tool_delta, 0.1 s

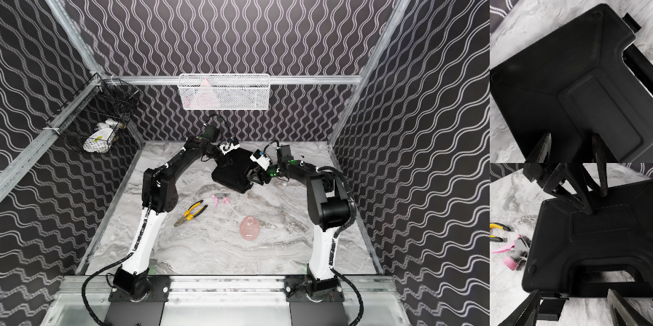R 41 712 506, -79 56 25, 43 21 88, 66. L -79 720 599, 52 80 29, 48 0 -88, 41. Camera 799, 0 78 63, 100 0 0

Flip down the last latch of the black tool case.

R461507510508477515504 L476511514495491497501
